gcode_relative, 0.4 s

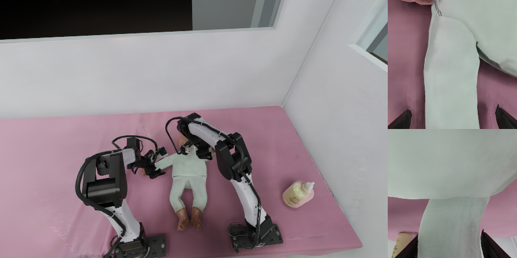R 367 -93 93, 0 -47 -88, 100 -5 3, 64. L 356 168 26, 23 -55 -80, -93 -37 -1, 91. Camera -87 13 828, 64 -4 -76, -9 -100 -2

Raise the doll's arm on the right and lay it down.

T1 G91 G1 X-1.5 Y1.0 Z-0.7 A0.0 B0.0 C0.0 S23.7
T2 G91 G1 X0.0 Y0.0 Z0.0 A0.0 B0.0 C0.0 S91.5
